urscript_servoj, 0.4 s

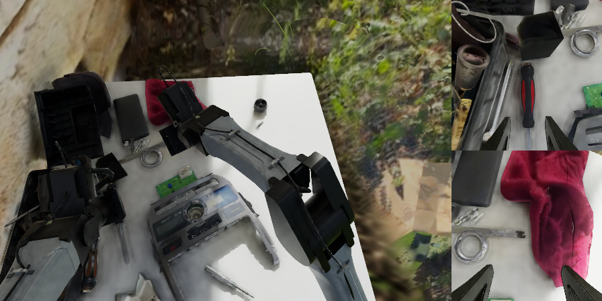R joints 30 133 110 -33 6 7, 515 45 81, 53 18 -83, 35 -94 2, 74. L joints -1 84 47 -21 -6 -10, 353 241 90, 53 9 -84, 18 -98 1, 39. Camera 89 9 723, 48 -8 -87, -17 -99 0
servoj([0.5246, 2.3212, 1.9158, -0.5736, 0.1053, 0.1256]) # right
rq_move(50) # right
servoj([-0.0169, 1.4702, 0.8255, -0.3677, -0.0965, -0.1680]) # left
rq_move(148) # left

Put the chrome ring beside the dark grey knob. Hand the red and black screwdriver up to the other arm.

servoj([0.6928, 2.3726, 1.9945, -0.5588, 0.1828, 0.2322]) # right
rq_move(48) # right
servoj([-0.0191, 1.4791, 0.8146, -0.3600, -0.1100, -0.1784]) # left
rq_move(151) # left
